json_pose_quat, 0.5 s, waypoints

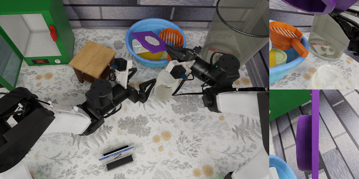R 421 -123 233, 60 80 11, 29 -34 89, 5. L 360 -42 160, 66 -75 -5, -69 -64 33, 93. Camera -3 -2 709, 49 -2 -87, 0 -100 2
{"right": {"position": [0.421, -0.123, 0.233], "rotation": [0.072, 0.346, 0.569, 0.743], "gripper": 0.005}, "left": {"position": [0.360, -0.042, 0.160], "rotation": [0.381, 0.702, -0.183, 0.573], "gripper": 0.093}}

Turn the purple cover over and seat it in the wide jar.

{"right": {"position": [0.377, -0.173, 0.202], "rotation": [0.164, 0.195, 0.676, 0.691], "gripper": 0.000}, "left": {"position": [0.316, -0.068, 0.099], "rotation": [0.257, 0.701, -0.307, 0.590], "gripper": 0.094}}
